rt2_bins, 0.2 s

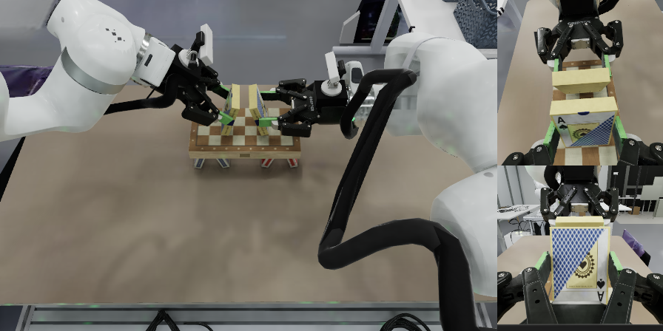R 544 -35 186, 0 100 -4, 100 0 0, 65. L 543 33 187, 0 -75 -66, -100 0 0, 65. Camera 23 -5 778, 54 0 -84, -1 -100 0

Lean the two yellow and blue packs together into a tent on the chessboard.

0 128 132 126 128 128 128 185 128 124 125 128 128 128 184
